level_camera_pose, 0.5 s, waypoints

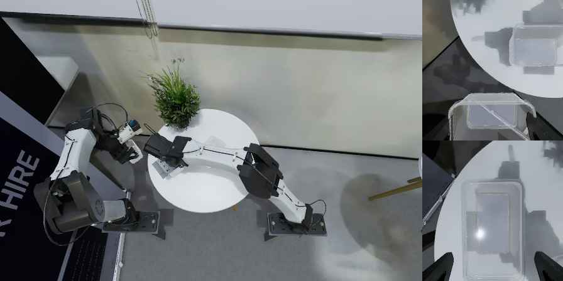R -174 809 354, -25 92 31, 76 -1 64, 92. L -329 765 389, 34 91 25, 64 -3 -77, 77. Camera 886, -2 87 48, 100 2 0
R456702338475592531576499564092 L418691347534591525564497423077

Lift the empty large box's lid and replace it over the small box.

R456704338476592530576499565092 L417690347531592526565499424071
